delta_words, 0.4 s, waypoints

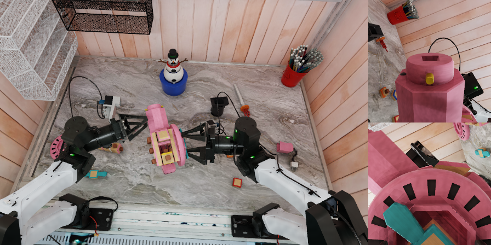R 18 639 296, -99 11 8, 6 91 -41, 69. L -114 611 353, 92 0 40, 14 -94 -32, 91. Camera 853, 2 86 50, 100 -2 0

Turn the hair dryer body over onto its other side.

R close 12 L right 30 up 2 away 16 tipaway 0 open 1
